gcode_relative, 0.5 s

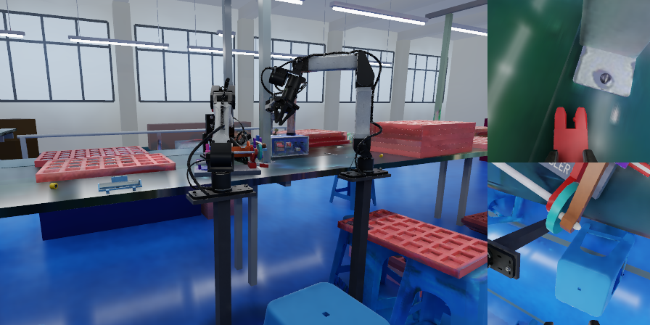R 186 -16 225, -4 42 -90, 19 -89 -42, 22. L 474 -3 14, 21 -70 -68, -95 -30 1, 15. Camera -882 649 288, 89 -42 -18, -43 -90 0

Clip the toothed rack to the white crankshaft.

T1 G91 G1 X14.6 Y-22.0 Z0.8 A-0.3 B-3.9 C-0.4 S22.1
T2 G91 G1 X-2.6 Y1.2 Z9.6 A0.4 B0.8 C0.0 S0.0
